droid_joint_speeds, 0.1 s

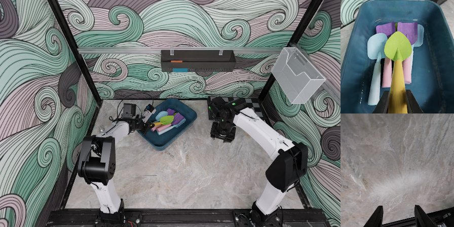R joints 28 103 97 -82 4 46, 305 -163 180, 9 -3 -100, -35 -94 0, 46. L joints -5 105 69 -16 29 29, 449 176 112, 50 -54 -68, -72 -70 3, 24. Camera -127 75 884, 65 -1 -76, -1 -100 0

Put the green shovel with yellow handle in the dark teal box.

[0.00, 0.00, 0.00, 0.00, 0.00, 0.00, 0.51, 0.01, 0.06, -0.10, 0.22, 0.02, -0.04, 1.00]
